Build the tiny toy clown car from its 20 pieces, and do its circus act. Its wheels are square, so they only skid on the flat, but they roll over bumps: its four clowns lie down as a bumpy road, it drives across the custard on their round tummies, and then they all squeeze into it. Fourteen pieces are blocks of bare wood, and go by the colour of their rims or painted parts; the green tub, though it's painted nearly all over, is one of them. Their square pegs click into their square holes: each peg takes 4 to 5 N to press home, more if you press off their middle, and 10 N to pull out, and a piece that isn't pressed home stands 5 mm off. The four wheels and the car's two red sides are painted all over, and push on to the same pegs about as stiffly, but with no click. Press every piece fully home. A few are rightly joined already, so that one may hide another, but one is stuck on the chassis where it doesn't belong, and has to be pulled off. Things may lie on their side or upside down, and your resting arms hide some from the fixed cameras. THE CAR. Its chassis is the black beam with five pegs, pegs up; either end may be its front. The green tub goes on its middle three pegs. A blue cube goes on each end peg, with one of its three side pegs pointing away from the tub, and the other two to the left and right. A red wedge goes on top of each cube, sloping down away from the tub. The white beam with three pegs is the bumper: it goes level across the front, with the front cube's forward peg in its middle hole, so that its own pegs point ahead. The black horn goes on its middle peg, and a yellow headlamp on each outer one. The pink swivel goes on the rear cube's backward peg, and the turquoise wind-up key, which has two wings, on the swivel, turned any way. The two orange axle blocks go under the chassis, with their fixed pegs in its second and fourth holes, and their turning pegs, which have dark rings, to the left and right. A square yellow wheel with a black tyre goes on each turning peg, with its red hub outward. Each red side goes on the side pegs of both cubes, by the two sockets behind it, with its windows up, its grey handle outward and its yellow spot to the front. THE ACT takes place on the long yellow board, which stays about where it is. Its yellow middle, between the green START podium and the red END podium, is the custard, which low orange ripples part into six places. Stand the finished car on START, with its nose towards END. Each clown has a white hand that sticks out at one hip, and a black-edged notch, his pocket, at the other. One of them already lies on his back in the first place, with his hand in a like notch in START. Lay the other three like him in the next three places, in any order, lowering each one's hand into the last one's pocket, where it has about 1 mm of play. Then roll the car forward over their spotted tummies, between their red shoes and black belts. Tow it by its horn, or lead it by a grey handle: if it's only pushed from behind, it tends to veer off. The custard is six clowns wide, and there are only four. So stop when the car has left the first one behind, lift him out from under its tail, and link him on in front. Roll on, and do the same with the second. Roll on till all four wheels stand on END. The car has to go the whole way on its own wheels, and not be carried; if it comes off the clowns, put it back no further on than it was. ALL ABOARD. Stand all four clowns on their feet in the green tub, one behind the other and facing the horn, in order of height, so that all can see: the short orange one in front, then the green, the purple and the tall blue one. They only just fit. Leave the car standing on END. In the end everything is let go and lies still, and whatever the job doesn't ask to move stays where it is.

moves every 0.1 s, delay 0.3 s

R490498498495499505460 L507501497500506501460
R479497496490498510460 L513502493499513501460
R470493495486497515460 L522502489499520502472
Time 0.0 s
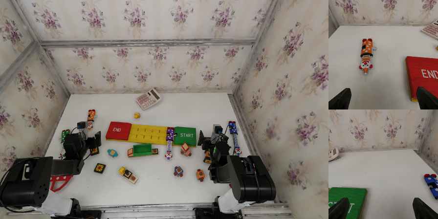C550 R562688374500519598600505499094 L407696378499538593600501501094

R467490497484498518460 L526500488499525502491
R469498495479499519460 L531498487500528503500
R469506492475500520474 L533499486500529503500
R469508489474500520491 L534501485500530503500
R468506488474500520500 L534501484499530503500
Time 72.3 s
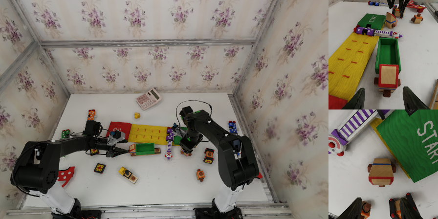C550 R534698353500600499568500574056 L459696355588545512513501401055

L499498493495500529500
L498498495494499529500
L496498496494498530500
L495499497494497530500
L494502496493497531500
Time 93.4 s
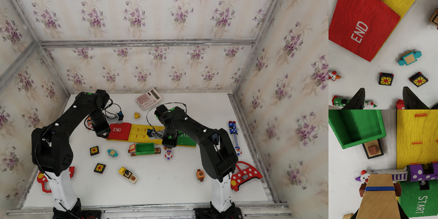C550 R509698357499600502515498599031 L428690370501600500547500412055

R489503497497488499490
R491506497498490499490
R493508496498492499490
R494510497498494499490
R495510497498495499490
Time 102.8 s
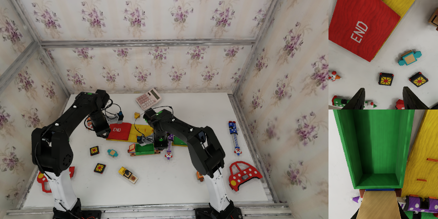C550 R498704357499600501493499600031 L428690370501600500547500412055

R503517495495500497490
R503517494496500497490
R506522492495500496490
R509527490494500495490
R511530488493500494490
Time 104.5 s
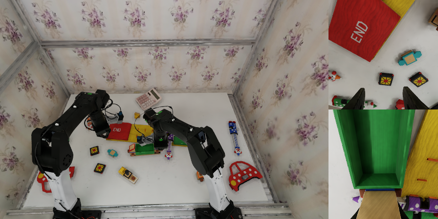C550 R498704357499600501493499600031 L428690370501600500547500412055

R519543480489500490490
R519543481489500490490
R520543481489500490490
R520543481489500490490
R517534484491500491490
R514525487493500493490
R511517490494500495490
R507508492496500496490
R503499496498500498490
R500491499500500499490
R502494501500500500490
R503499500501500502490
R505503498
R504503497
R503499498
R503497498
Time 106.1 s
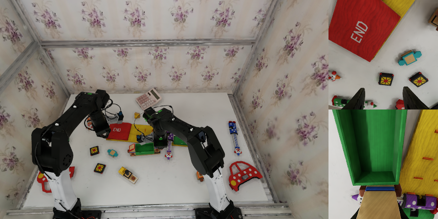C550 R498703358500600502493498600031 L428690370501600500547500412055

R503497497
R503497497
R503497497
R503498497
R503497497
R503498497
R503498497
R503498497
R503498497
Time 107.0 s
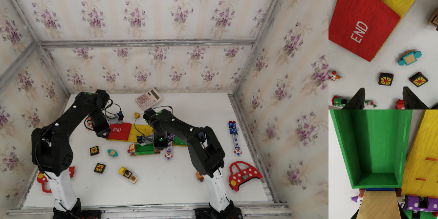C550 R498704357500600502493498600031 L428690370501600500547500412055

R503498497
R503498498
R502497499
R501497499
R501497499
R501498499
R500497499
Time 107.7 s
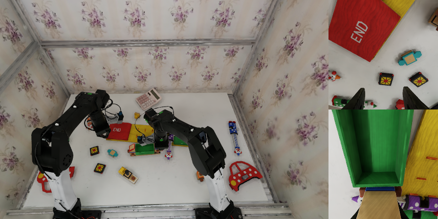C550 R499704357499600502493498600031 L428690370501600500547500412055

R500497499
R500497500
R501498499
R501497500
R500497500
R498499498
R496500497500498500490
R496503496499499499490
R497506496
R499509497498499498490
R499512496497499498490
R500515495496499497490
R500518495496499496490
R500518495496499496490
R500518495496499497490
R503522493495499495490
R506527490494499494490
R508530487493499493490
R510533486492499492490
R512535485491499491490
R512535485491499491490
R513537484491499490490
R515540484490499490490
R517542483490500489490
R518544482489500488490
R518544482489500488490
R518544482489500488490
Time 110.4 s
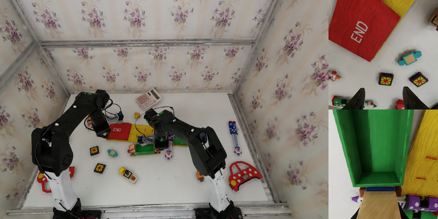C550 R499704357499600503493497600031 L428690370501600500547500412055

R517544482489500488490
R517544482489499488490
R517544482489500488490
R517544482489500488490
R517544482489500488490
R518544482489500488490
R518544482489500488490
R515535485490500490490
R511526488492500492490
R509517491494500494490
R506508493496500495490
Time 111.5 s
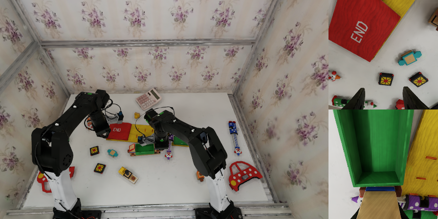C550 R499704357498600503493496600031 L428690370501600500547500412055

R503500496498500497490
R500491499500500499490
R498494498499499499490
R496496496498498499490
R494497498499497500490
R494498499
R495498500
R495498500
R495498500
R495499500
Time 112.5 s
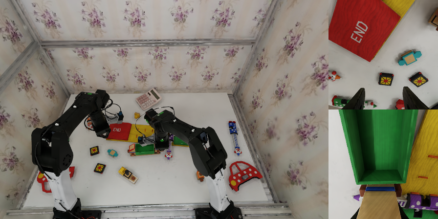C550 R499703356499600502493498600031 L428690370501600500547500412055

R495498500
R495499499
R496500499
R496501499
R497501499
R496501499
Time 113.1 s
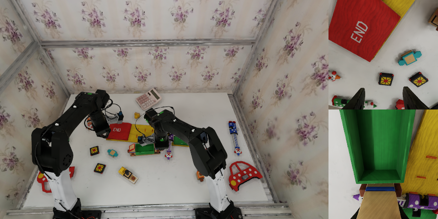C550 R499703357499600503492497600031 L428690370501600500547500412055

R496501499
R497501499
R496501499
R496501499
R497501499
R496501499
R496501499
R497501499
R496501499
R497501499
R496501499
R497501499
R496501499
R496501499
R497500500498500500490
R497499501498500501490
R497500501
R497502500
R498502500
R498503500
R498503500
R498503500
R498503500
R498503500
R498503500
R499504500
R499503500
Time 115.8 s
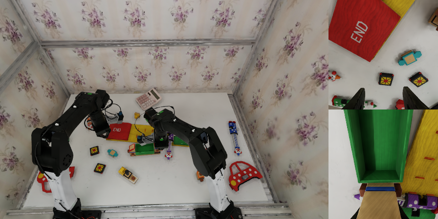C550 R498702357497600502492498600031 L428690370501600500547500412055

R499502500
hold
hold
hold
hold
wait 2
